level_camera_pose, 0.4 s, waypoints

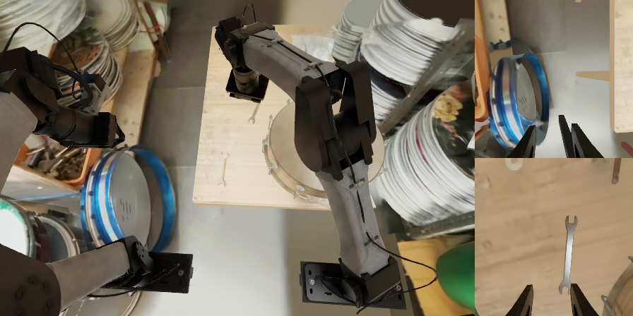R 17 539 466, 7 95 30, 96 2 -29, 39. L -299 453 282, 7 93 36, 100 -6 -5, 37. Camera 603, -3 90 44, 100 3 0
R504635366507595530596502471039 L425613321507593536600494495037

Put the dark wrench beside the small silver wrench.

R511634373502597524593507465046 L425613321507593535600494495038
